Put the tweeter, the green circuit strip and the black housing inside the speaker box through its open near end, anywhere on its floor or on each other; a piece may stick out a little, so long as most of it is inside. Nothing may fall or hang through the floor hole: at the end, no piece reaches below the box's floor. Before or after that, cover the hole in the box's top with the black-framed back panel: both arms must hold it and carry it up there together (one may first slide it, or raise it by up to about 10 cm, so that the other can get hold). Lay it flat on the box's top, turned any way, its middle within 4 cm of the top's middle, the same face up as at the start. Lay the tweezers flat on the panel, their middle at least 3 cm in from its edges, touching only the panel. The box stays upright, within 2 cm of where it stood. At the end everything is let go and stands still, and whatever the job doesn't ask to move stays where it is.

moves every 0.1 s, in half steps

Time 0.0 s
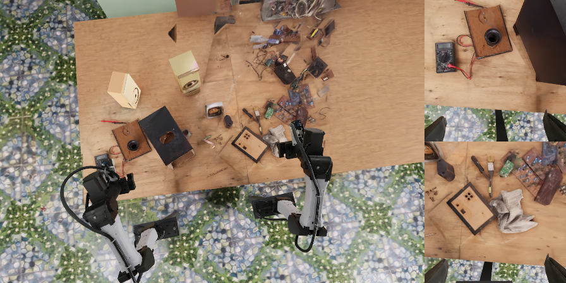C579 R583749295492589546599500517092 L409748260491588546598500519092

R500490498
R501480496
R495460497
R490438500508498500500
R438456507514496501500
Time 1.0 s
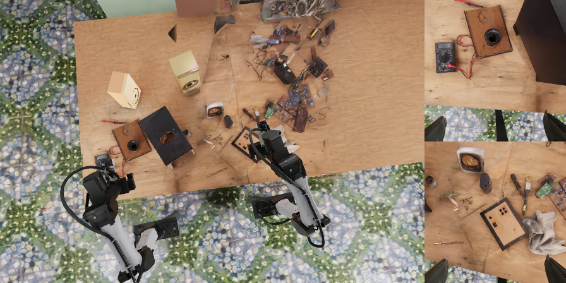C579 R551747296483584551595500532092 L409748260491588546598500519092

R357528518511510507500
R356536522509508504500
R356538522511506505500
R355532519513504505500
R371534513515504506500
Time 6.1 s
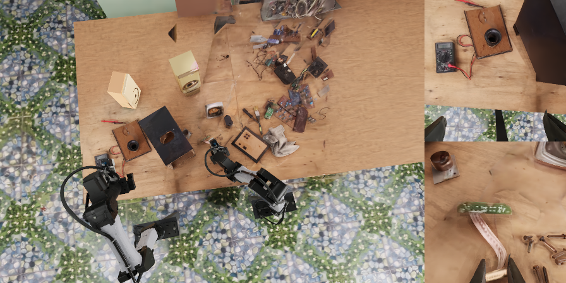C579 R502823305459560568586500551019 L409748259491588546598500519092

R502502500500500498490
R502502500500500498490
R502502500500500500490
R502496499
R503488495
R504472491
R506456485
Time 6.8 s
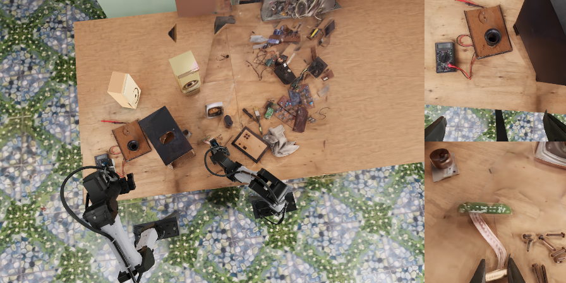C579 R503823304460562567586499552019 L409748259491588546598500519092

R503450486
R499446489505502505490
R497452495506502508490
R494458499506502508490
R493464496506502508490
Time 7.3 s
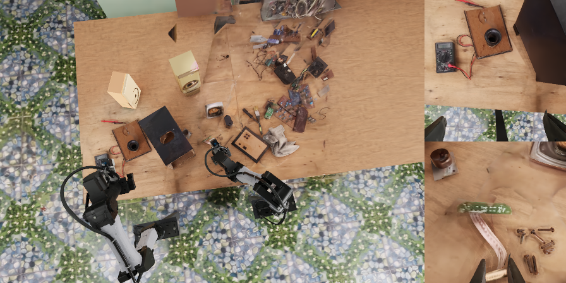C579 R505821304462564567586497551019 L409748259491588546598500519092

R493466496506502508490
R492464498506500508490
R493466496506500508490
R495472497504500507490
R497486495
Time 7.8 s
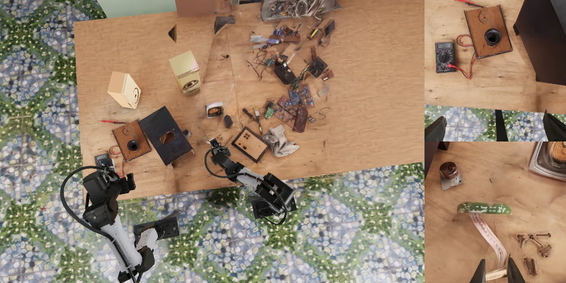C579 R503816304460561569586498552019 L409748259491588546598500519092

hold
R503502497
R504502499
hold
hold
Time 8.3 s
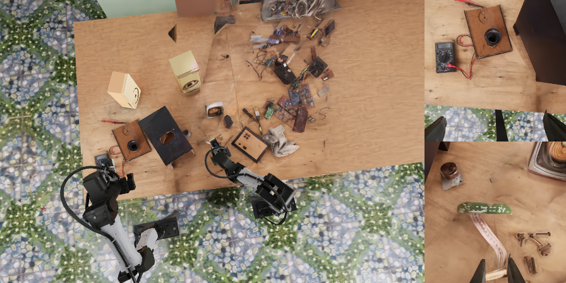C579 R504816303460561569586499551019 L409748259491588546598500519092

hold
R503496480
R506492458500502500490
R509482414502506500490
R515474382502508500490
R503474381504512501490
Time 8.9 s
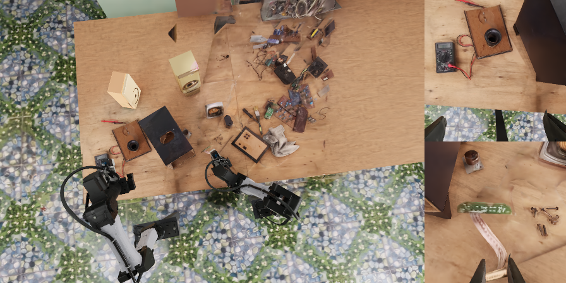C579 R504813286459561568585498553019 L409748259491588546598500519092

R486474398505516503490
R455484425505520503490
R429486445505520505490
R388478468506520510490
R375488473506518508490
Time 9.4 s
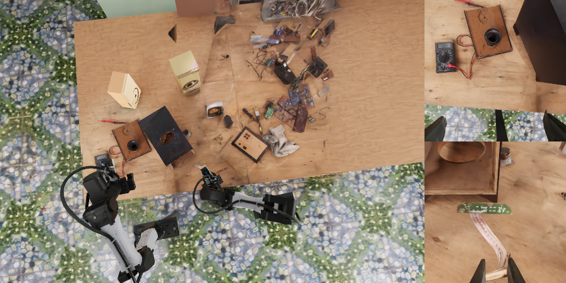C579 R493810270461560570586497550019 L409748259491588546598500519092

R394498502505516505490
R419504527505512505490
R447506557504510501490
R462508577502508499490
R466508588
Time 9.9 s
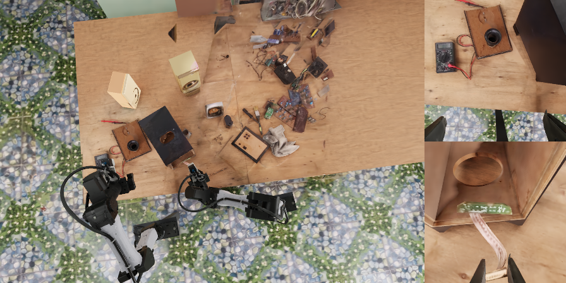C579 R477809275464557574590500544019 L409748259491588546598500519092

R462512585
R465516567500494494490
R468520552500492492490
R475524535500492492490
R475528527500494494490
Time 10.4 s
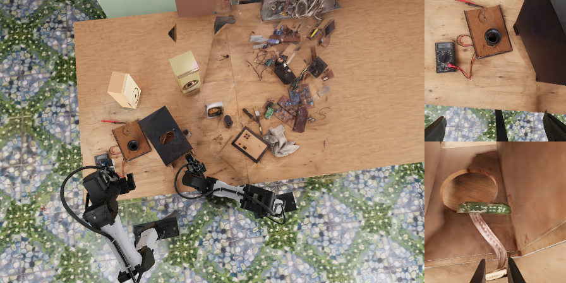C579 R473810286464557574590500543019 L409748259491588546598500519092

R481530518500496494490
R486530513
R487522511
R489518512
R489518510
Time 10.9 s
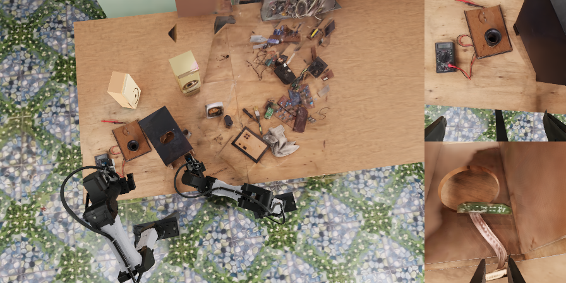C579 R472812287464557574590500544019 L409748259491588546598500519092

R489516512
R491518512
R489518510
R494514509499498496514
R495506505500498498511
R497498503500500500507
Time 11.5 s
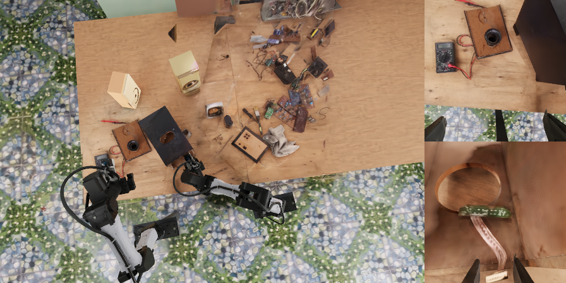C579 R471814288465558574590498545030 L409748259491588546598500519092

hold
hold
hold
R502504500
hold
hold
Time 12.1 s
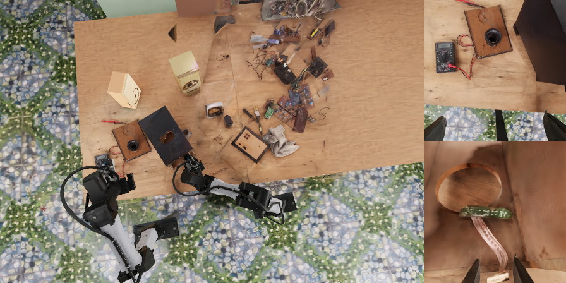C579 R471814288464558574589498545030 L409748259491588546598500519092

hold
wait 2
R501494494
R503488488
R510474469
R518460451
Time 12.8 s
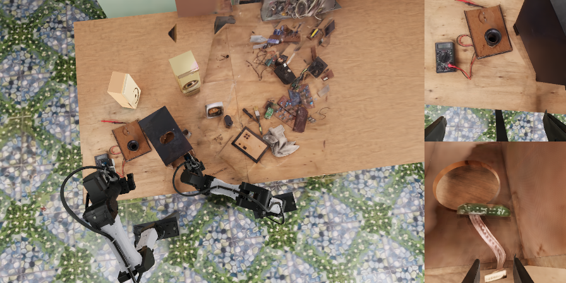C579 R472814287466559573590496544030 L409748259491588546598500519092

R553452453
R581448465504504507500
R621456512504510507500
R640466550505514505500
R653480582503514503508
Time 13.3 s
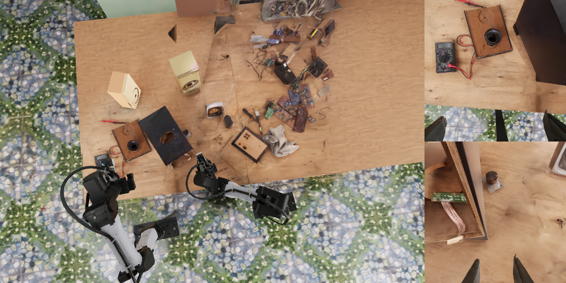C579 R487808286467558575591499541030 L409748259491588546598500519092

R649490589504510499508
R637498588503502497517
R629506586501498496513
R623508586499494496519
R617510583499490496513
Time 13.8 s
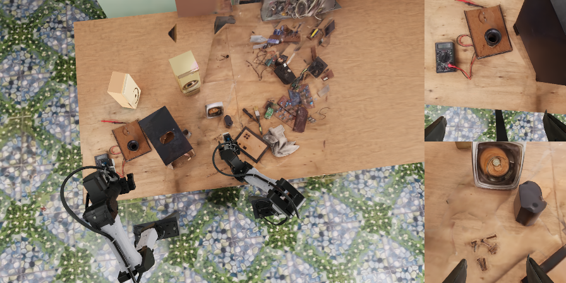C579 R521807312477556580596500528058 L409748259491588546598500519092

R588506559499488496512
R559506535501486496506
R523506506500484498500
R503508488499484498500
R499512481497488497500
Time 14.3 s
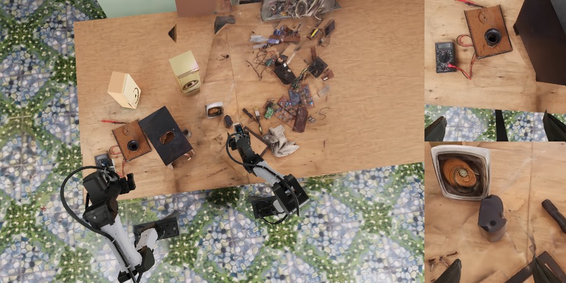C579 R531807322475556579595499530066 L409748259491588546598500519092

R500510482499492498500
R502510484
R504510484
R503506488
R502498492
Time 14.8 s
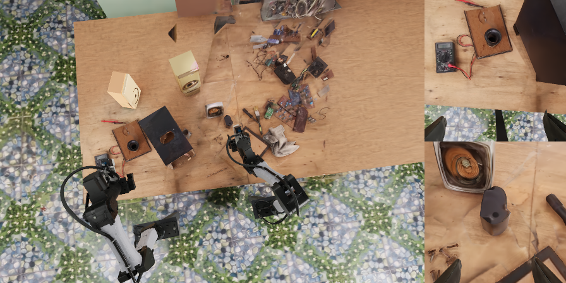C579 R532809320474557578595498532066 L409748259491588546598500519092

R501494496
R500490500
R498490501
R498494501
hold
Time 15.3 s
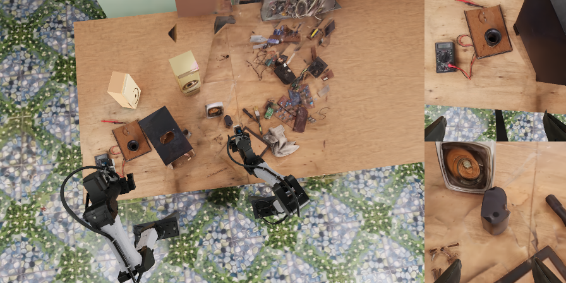C579 R532808319474557578594499533066 L409748259491588546598500519092

hold
R495504511
R493510521
R483524541
R479542561496498499500
R475544568
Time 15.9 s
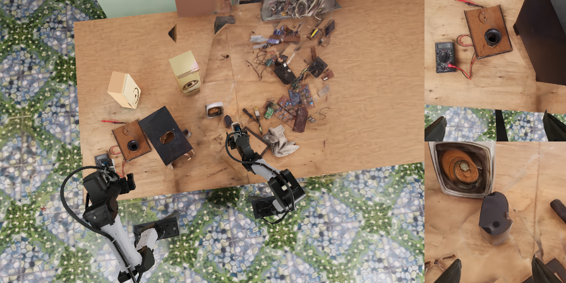C579 R530811323473556578594499533066 L409748259491588546598500519092

R476540562
R476538556
R478538554
R483532545
R487528536
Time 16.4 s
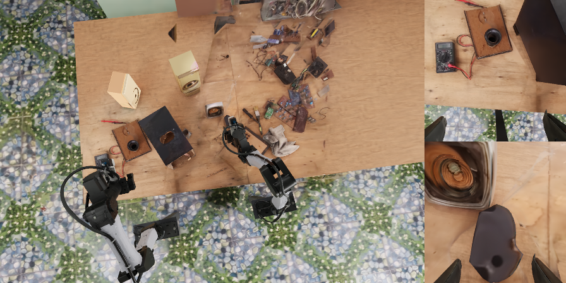C579 R526818333473557578594499533066 L409748259491588546598500519092

R489518526
R493512519
R496510516
R497510514
R497510514
R497510514
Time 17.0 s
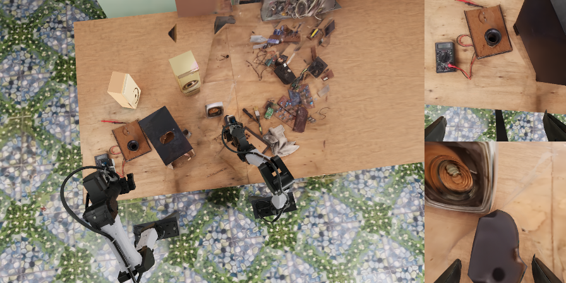C579 R526819335473557578594499534066 L409748259491588546598500519092

R498508510
R499506506
R499502504500500500466
R500502502500500500466
R500500500500500500482
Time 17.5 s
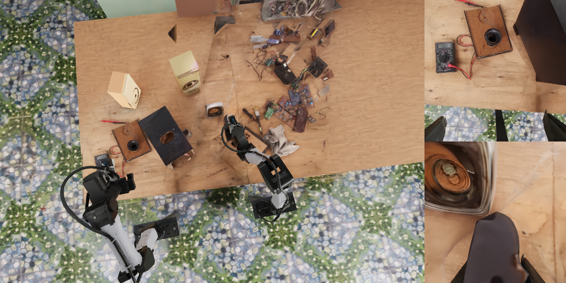C579 R525820336473557578594499534044 L409748259491588546598500519092

R500500500500500500489
R500500500500500500489
R500500500500500500488
R500494498
R499486496
R500470492
R499454487
R500448485
R499444489
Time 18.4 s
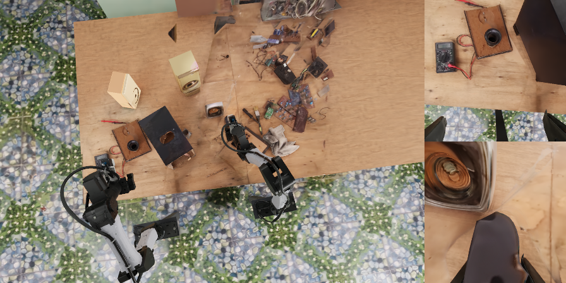C579 R526818335474559576594499534045 L409748259491588546598500519092

R498450493507500504490
R497460495505500503490
R500470494
R497472495
R499470496505502503490
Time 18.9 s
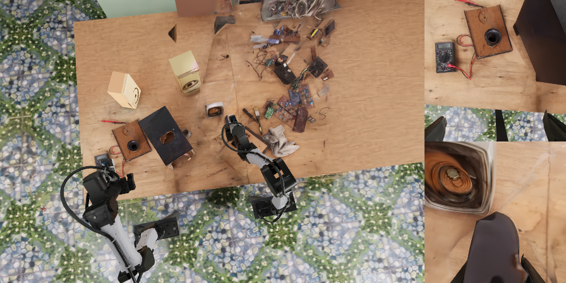C579 R526817335474559576594499534045 L409748259491588546598500519092

R499470498505502503490
R497474495
R498488493
R500502494
R503508495
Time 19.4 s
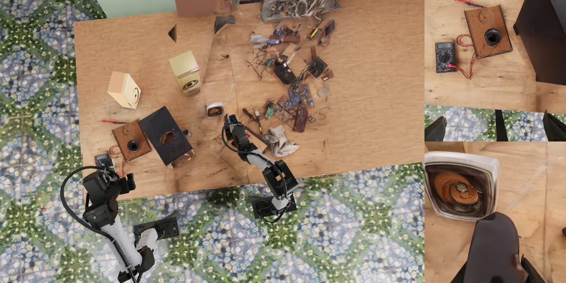C579 R525812335472556578594499534045 L409748259491588546598500519092

R505508495
R503508495
R503506497
R500504498
hold
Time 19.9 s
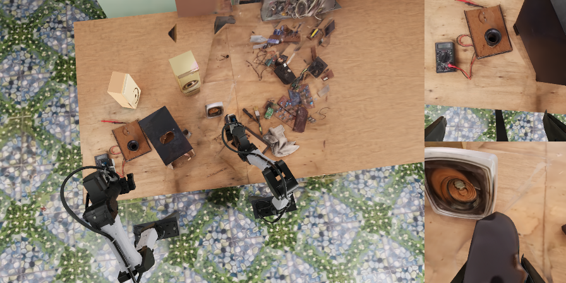C579 R526812335473557578594499533045 L409748259491588546598500519092

hold
R491500477502494500490
R482498456502490500490
R462490412505480503490
R445476381510472509490
R437474358512466509490
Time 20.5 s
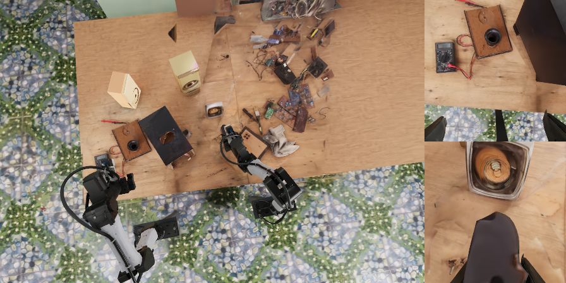C579 R519812318462554575589500545045 L409748259491588546598500519092

R436480354510466509490
R437486356508468508490
R438486361508468508490
R429486379508470508490
R420488393508470508490
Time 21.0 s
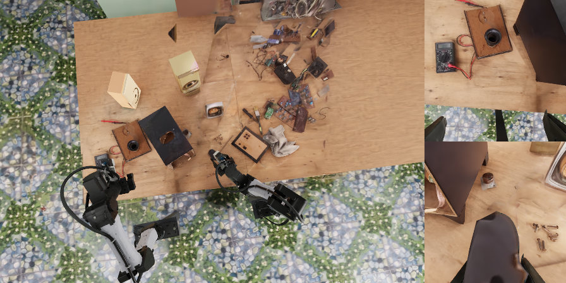C579 R503808287439546565574502568045 L409748259491588546598500519092

R403492418508472508490
R393500432509472506490
R376510450509470504490
R359498461511468507490
R370496490511474507490
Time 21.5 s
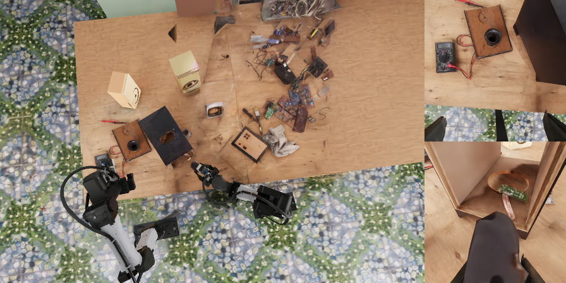C579 R480807273425539554559502581045 L409748259491588546598500519092

R387500513509478504490
R406504536506486501490
R416504549504490501490
R429506554503492497490
R437510552501494494490
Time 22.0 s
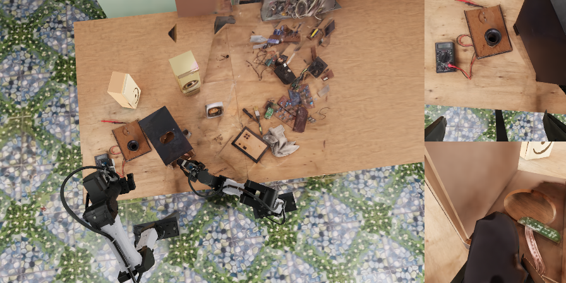C579 R464808279422538549554501584045 L409748259491588546598500519092

R451514541498494491490
R459514531496494491490
R469514523498496493490
R474512520
R480512516
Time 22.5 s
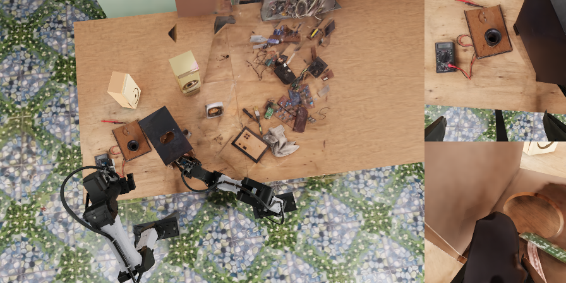C579 R459809283423543548553500585045 L409748259491588546598500519092

R484514515
R486510513
R486508513
R486508513
R486508513
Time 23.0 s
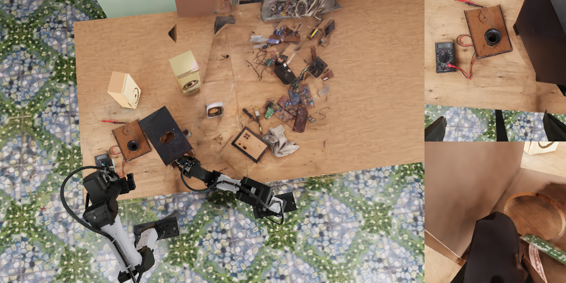C579 R458810283423543548553500585045 L409748259491588546598500519092

R491508510500496500514
R497506505500496500512
R498502501500498500508
R498504500
hold
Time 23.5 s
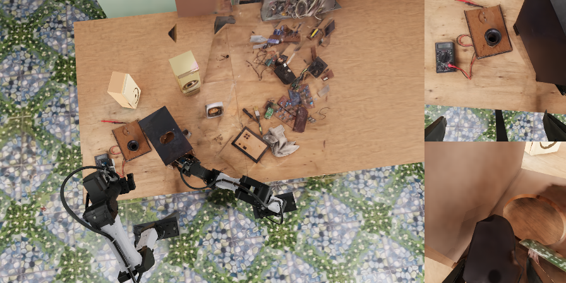C579 R457810285423543547552500586056 L409748259491588546598500519092

R500504498
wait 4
R505496495
R511490490
R530476479
R551462468
R581444458502498500500
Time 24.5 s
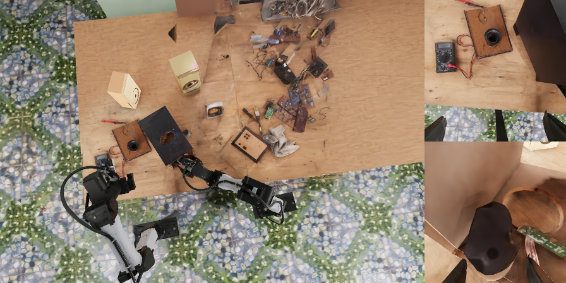C579 R462809282423545546552500586056 L409748259491588546598500519092

R596430454501494502500
R625444471501476502500
R646462493500458500500
R649484513500446498500
R637488505500434500500
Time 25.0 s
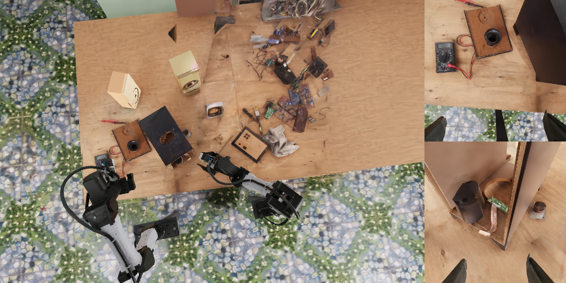C579 R487800284419545539543500590056 L409748259491588546598500519092

R587498507501428502500
R549504518503426505500
R490510547504432507500
R454514577507440512500
R437518587509448513494
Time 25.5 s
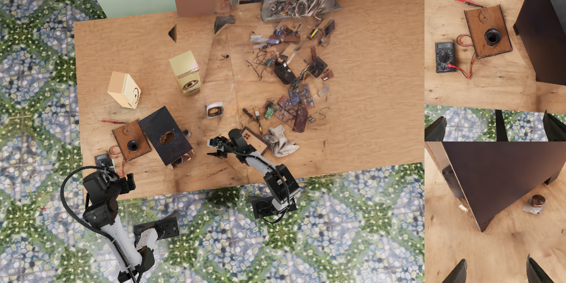C579 R496806298413548507511505599056 L409748259491588546598500519092

R439522588507456512494
R444518583508462510494
R449516580508466510500
R455514573510470511500
R460512570510474511500
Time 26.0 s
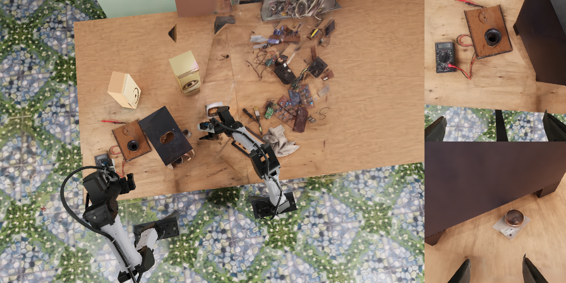C579 R483814320413547486488506599048 L409748259491588546598500519092

R470510552508478510500
R478506540506482508500
R489500518504488507500
R494496507504492507500
R500494498500496506500
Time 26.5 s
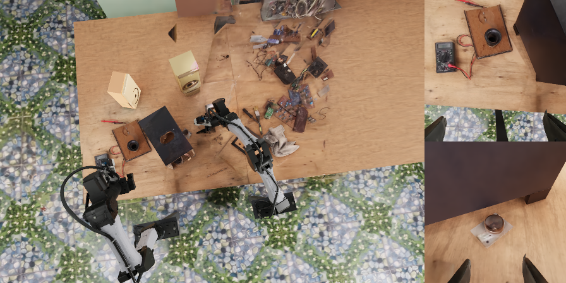C579 R479816326413546482480502598048 L409748259491588546598500519092

R501496496497496503500
R503500495
R503500497
R503500497
hold
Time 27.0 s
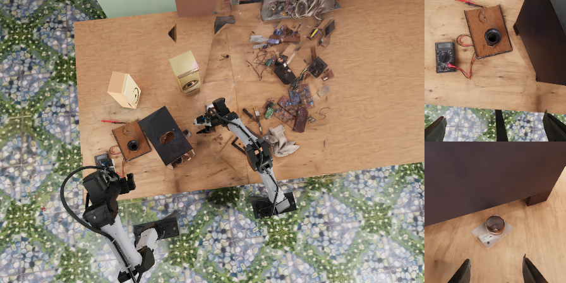C579 R479815326413544480479502598048 L409748259491588546598500519092

hold
hold
hold
hold
R488504497500504500500
R477508492500506500500
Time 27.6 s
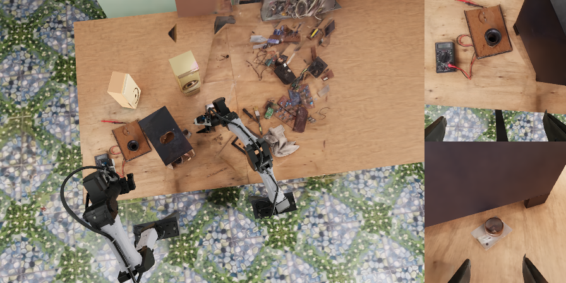C579 R479814327411543481479499598048 L409748259491588546598500519092

R456522479497512497500
R441538465489518493500
R432540458486516490500
R437536464484514490500
R458532479488512491500
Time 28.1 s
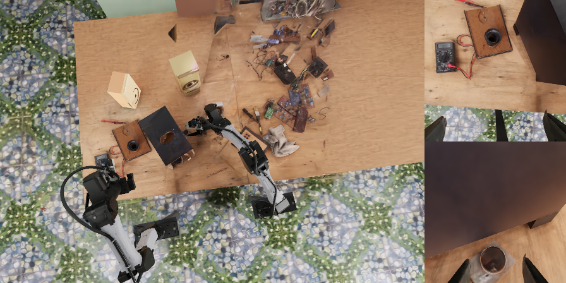C579 R467817324410541486483497599048 L409748259491588546598500519092

R476540490488510491500
R489534495492510492500
R490518500496508493500
R490504498499506496500
R491502496
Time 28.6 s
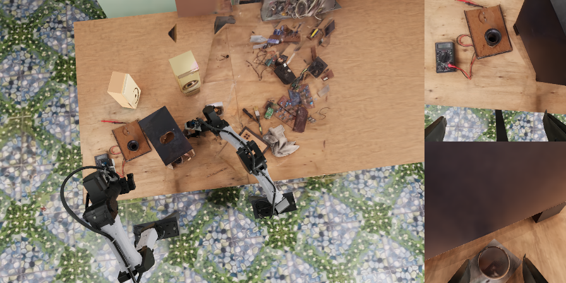C579 R466822323411543487487502599048 L409748259491588546598500519092

R491502494
R491500494
R493500494
R497500497
R500500498498500500467
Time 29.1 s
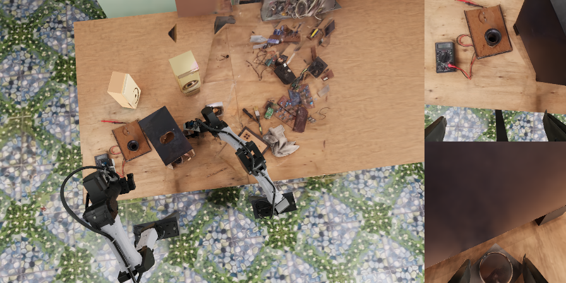C579 R464822323411544488488502599040 L409748259491588546598500519092

R502498500500500500467
R502498499500500500484
R502498499500500500487
R502498499500500500487
R502498499500500500487
R508496502
R511494505
R522490510
R532484514
R539470516
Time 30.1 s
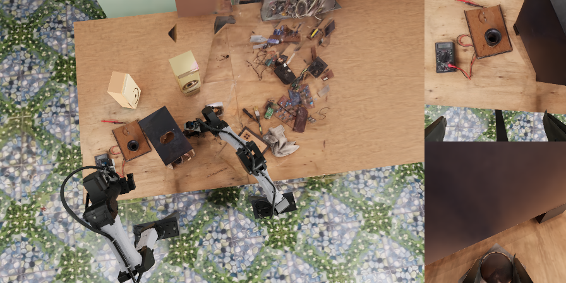C579 R466822323411545487488504599029 L409748259491588546598500519092

R544458521
R536450519
R525442515507498506490
R510444509509496506490
R503446505508496508490
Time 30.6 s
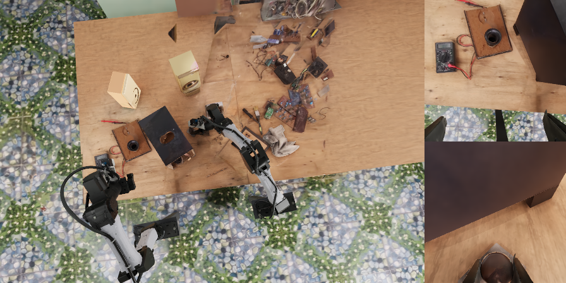C579 R472821325412547488489506599029 L409748259491588546598500519092

R501452504508496508490
R501454504508496508490
R501454504506496508490
R501454504506496508490
R500460506506496508490
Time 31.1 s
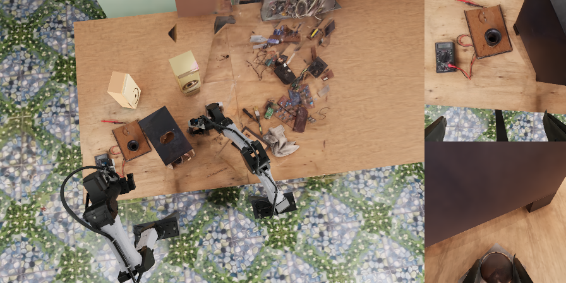C579 R472818325412546487488505599029 L409748259491588546598500519092

R500472506505498505490
R501488504
R499496504
R498498501
R497496503
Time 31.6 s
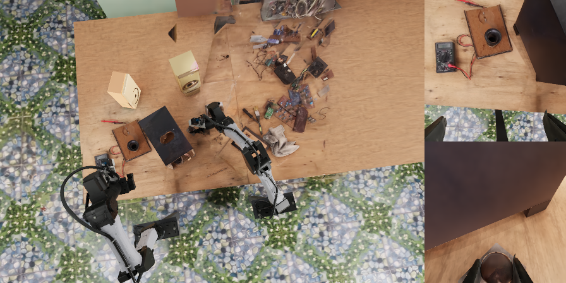C579 R472815325411544487487503599029 L409748259491588546598500519092

R497496503
R497496503
R497496503
hold
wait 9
R507498489500504500490
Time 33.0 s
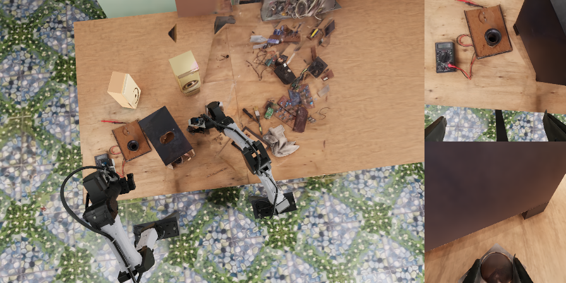C579 R472814326411544488487502599029 L409748259491588546598500519092

R513494481501506502490
R527488457499514504490
R537484441497520503490
R550482426491526504490
R553482419489530503490
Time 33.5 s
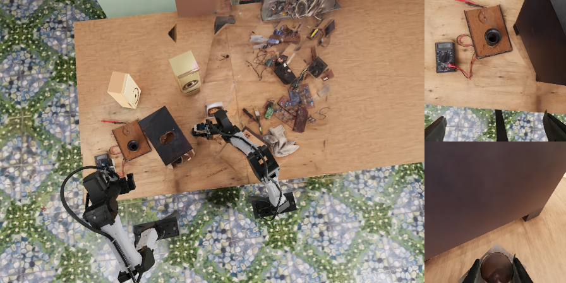C579 R478807318407536500497493600029 L409748259491588546598500519092

R556484407486534505490
R558486399484536504490
R564484392484540506490
R568482391485546509490
R547488394485550509490
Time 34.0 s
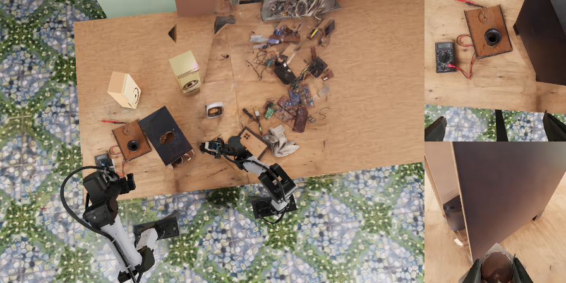C579 R489796296405525519518491598029 L409748259491588546598500519092

R527494402485552511490
R489508419485556511490
R469518435485558509490
R440526452487562509490
R428534466490564508490
